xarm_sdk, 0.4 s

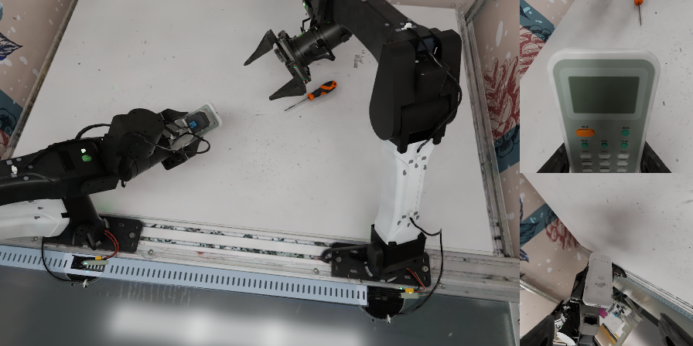R 325 -21 151, -36 77 -52, -41 -63 -66, 85. L 221 118 103, 75 -38 -55, -66 -56 -51, 55. Camera -114 -67 719, 38 4 -93, 11 -99 0
right.set_servo_cartesian([324.8, -20.6, 151.1, -128.2, 33.2, 1.9])
right.set_gripper_position(775)
left.set_servo_cartesian([221.3, 118.3, 103.1, -137.4, -41.7, -81.0])
left.set_gripper_position(505)

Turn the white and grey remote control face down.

right.set_servo_cartesian([273.5, 28.1, 166.1, -124.2, 49.8, 3.6])
right.set_gripper_position(770)
left.set_servo_cartesian([232.1, 111.1, 129.5, -127.5, -44.9, -88.2])
left.set_gripper_position(415)
